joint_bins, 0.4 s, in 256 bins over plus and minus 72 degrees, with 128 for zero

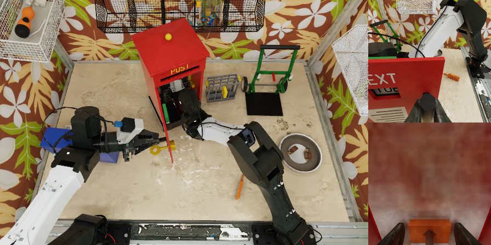R joints 40 134 90 48 14 -1, 535 85 182, 90 43 4, 43 -90 0, 60. L joints -9 64 44 -12 67 30, 246 104 256, 17 -96 -21, -99 -17 0, 16. Camera -5 10 855, 45 2 -89, 1 -100 -2

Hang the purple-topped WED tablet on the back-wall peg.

131 116 103 137 131 129 165 128 128 128 128 128 128 3
